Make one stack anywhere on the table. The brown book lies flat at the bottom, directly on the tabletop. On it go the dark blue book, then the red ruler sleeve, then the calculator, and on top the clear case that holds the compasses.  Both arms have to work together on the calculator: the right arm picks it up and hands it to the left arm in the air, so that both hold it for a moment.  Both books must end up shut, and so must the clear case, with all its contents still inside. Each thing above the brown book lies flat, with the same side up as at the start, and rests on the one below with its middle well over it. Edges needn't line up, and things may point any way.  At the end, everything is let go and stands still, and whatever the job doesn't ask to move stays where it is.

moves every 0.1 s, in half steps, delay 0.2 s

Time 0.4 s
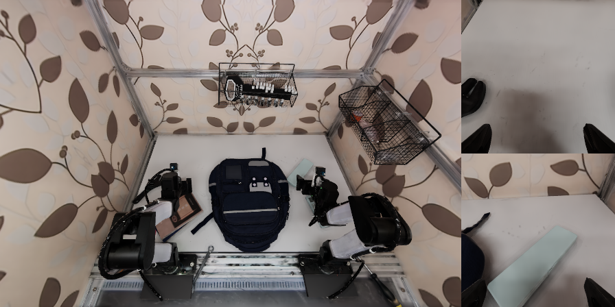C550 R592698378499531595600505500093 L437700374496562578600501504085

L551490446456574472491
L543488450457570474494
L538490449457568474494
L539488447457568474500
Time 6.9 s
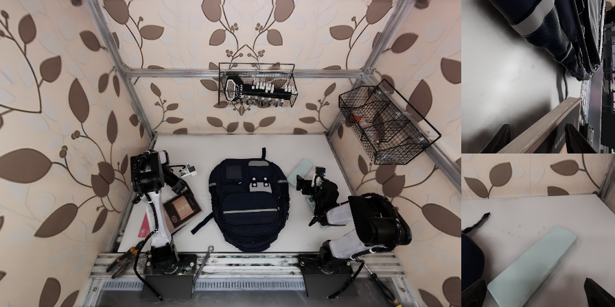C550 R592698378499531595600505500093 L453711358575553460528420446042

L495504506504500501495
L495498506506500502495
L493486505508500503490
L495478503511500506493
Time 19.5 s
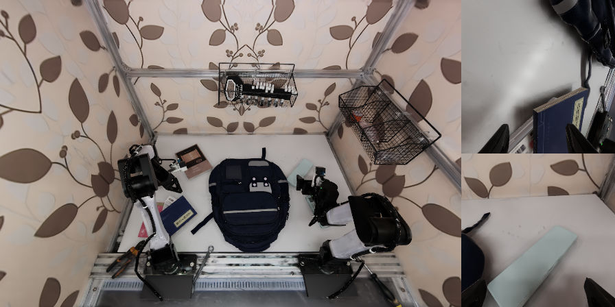C550 R592698378499531595600505500093 L437707363560574470548437439053

L503494490
L502496494
L502498497
hold
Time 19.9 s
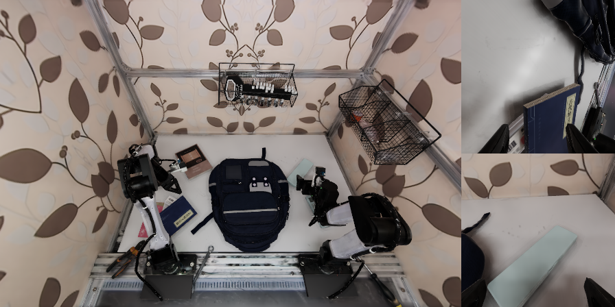C550 R592698378499531595600505500093 L438705361560573467546435439053

hold
L502516497494500495500
L505534497489500488500
L508550493484502485500
L511564493479502481500
L515554491482500484500
L517534491487498484500
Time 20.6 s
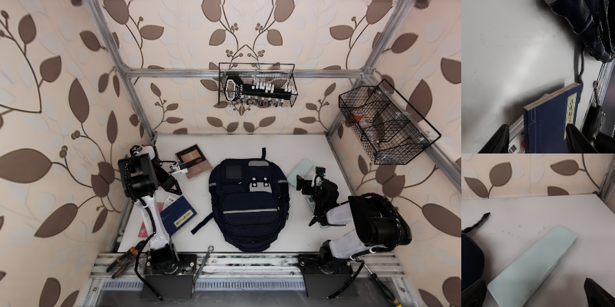C550 R592698378499531595600505500093 L438708360561570464543432441053

L523516487490498484500
L528516481488498483500
L530516475485498483500
L531514474484498485500
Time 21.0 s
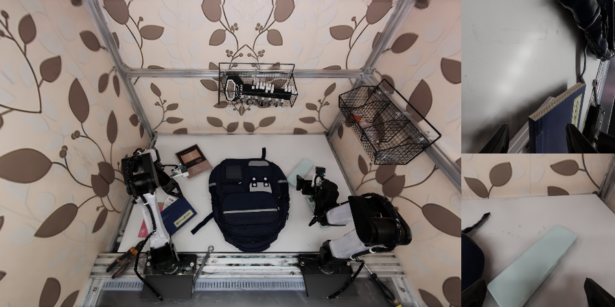C550 R592698378499531595600505500093 L439712358564566460539427444053

L530512478486496486500
L526510483486496486500
L523508487489496488500
L520508491492496491500
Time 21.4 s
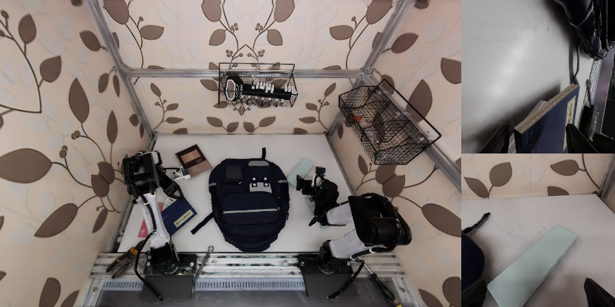C550 R592698378499531595600505500093 L442712354566562457536424447053

L519508489492496491500
L517506495493496492500
L513506500495496493500
L512506502495496493500
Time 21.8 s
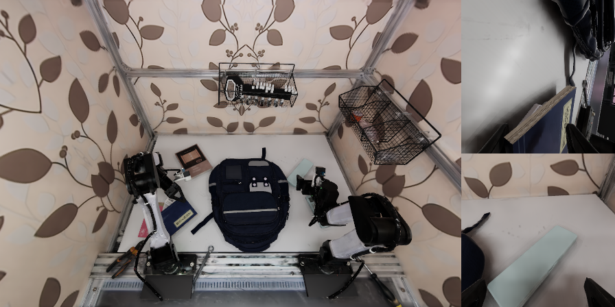C550 R592698378499531595600505500093 L443713353567559455535422448053

L512506502495496493500
L512506502495496493500
L510506500497498495500
L506508499495498496500
L504506498
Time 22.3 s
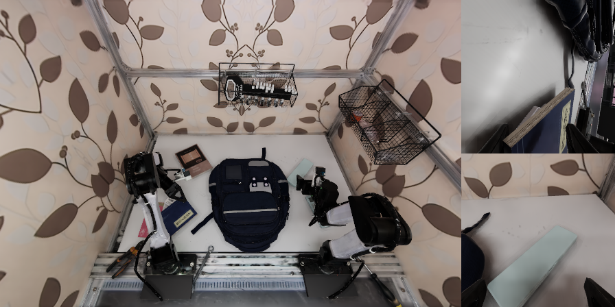C550 R592698378499531595600505500093 L444712353568559456534421449053

L501504498
hold
hold
hold
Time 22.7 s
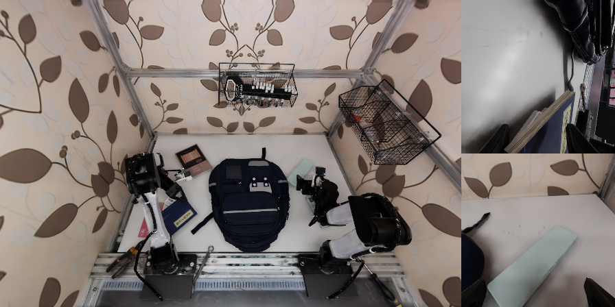C550 R592698378498531595600505500093 L445713353569557456534420450053

L497502500498500499463
L496504502497502498463
L495504503497502498480
L491510508
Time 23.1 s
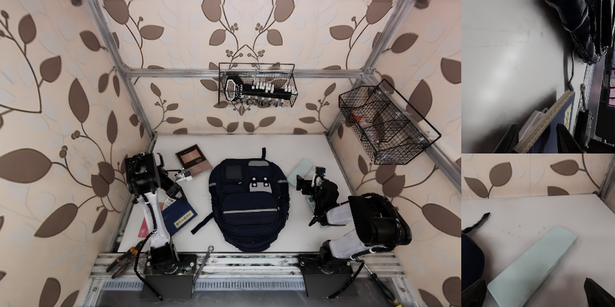C550 R592698378498531595600505500093 L445713353570556455533419451027

L491504508508502503495
L489498507511502506495
L491488505514502508490
L490478503517502511490
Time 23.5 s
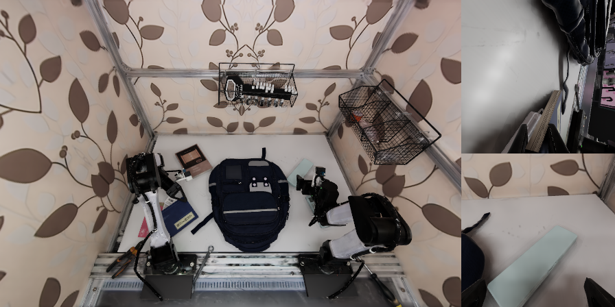C550 R592698378498531595600505500093 L446713352571553454532417455018

L490466500523502516492
L486468502534506522500
L487466500537508524500
L491462495536506526500
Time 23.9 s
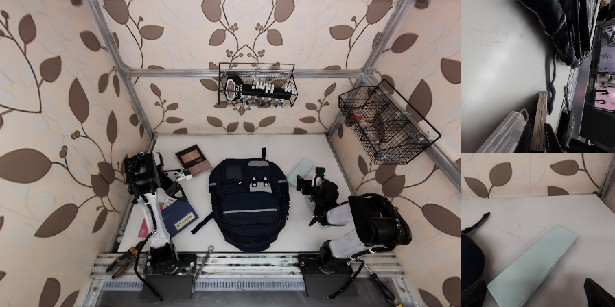C550 R592698378498531595600505500093 L447707350573552455533416458011

L499458489531506525491
L502458484529504525491
L509458476524500524492
L512458472520498523492
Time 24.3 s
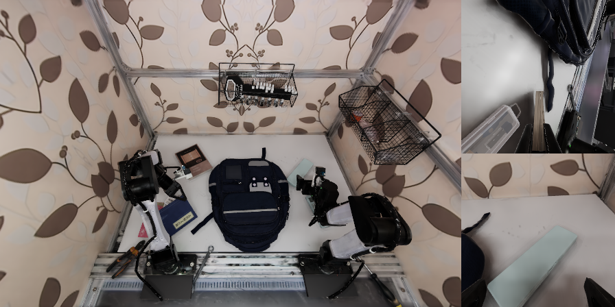C550 R592698378498531595600505500093 L448701349567563461538426445010

L505442484515484520492
L497428500513472516492
L491444508508474512492
L493462505504480508492
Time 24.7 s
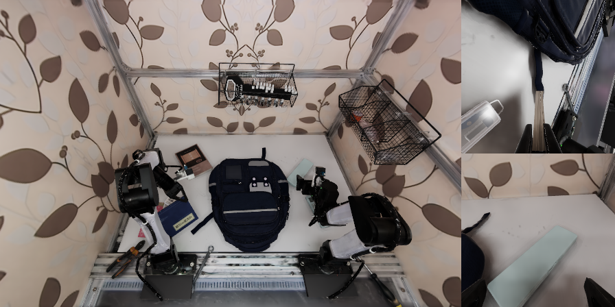C550 R592698378498531595600505500093 L451693344563570467544433440010

L496476502500486503492
L498480499499490502492
L498480499502490501492
L498478499502490501492
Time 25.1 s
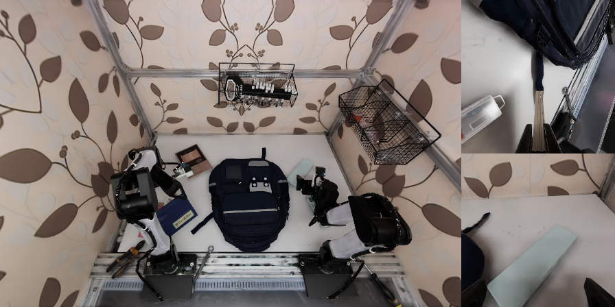C550 R592698378498531595600505500093 L450690345562574472549436441010

L498480499502492501492
L501484498
L502490497
L501494496
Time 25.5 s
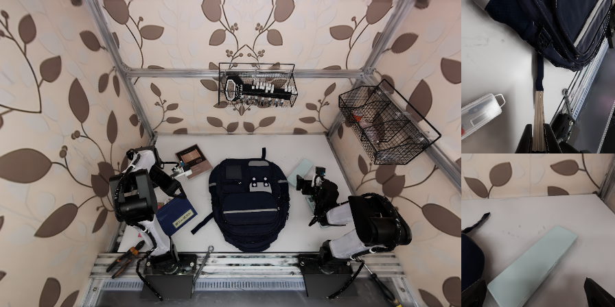C550 R592698378498531595600505500093 L450688345562574475552437442010

L501496496
L501496496
L502496494
L502496494
L502496494
L502496494
L502496494
L501496493
L501496493
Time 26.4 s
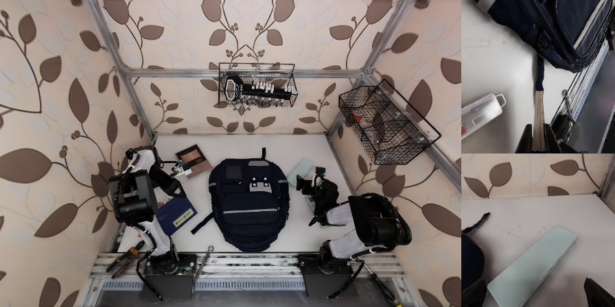C550 R592698378498531595600505500093 L450687346562575476553438442010

R502498488486500499500 L492492545492478488492
R504496475470500499500 L483488596488454480492
R506492467457498499500 L473490637481436472492
R506500464448498497500 L474500645475430465492
R506530454434498496500 L471504646475432465492
R503550441426496497500 L466506649478434467492
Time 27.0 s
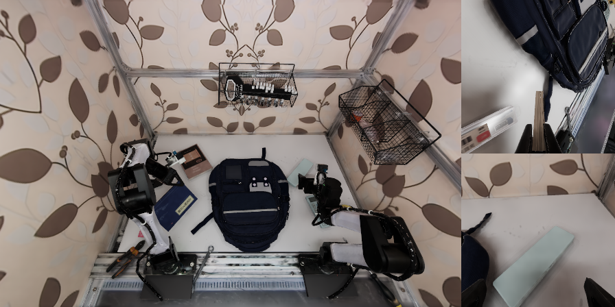C550 R593692376499536593600505499093 L445685362570570490559434453009

R505548435426496497500 L459508659485434470492
R505536433430496498500 L455514666491434473492
R503526431433496498500 L449518677501430473492
R503518431434496499500 L442520692514426476492
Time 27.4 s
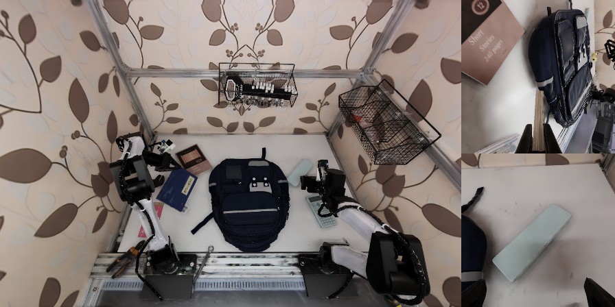C550 R594693372499558582600504498093 L439685381579561506561424477009

R503514431434496499500 L437514695523424477492
R505518430434496499500 L435502698527424478492
R504520427433496498500 L437494685529424477492
R504516424433496498500 L438480681530420475492
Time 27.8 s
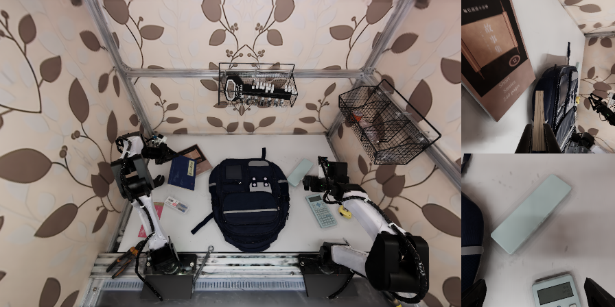C550 R595692366499579561600502498093 L432687403578554532555417508009

R506510425436496497500 L448478668531420474492
R508506422436496497500 L456476659533420475492
R509504421434496496500 L467494635532432485492
R509502421434496496500 L481514615532446495492
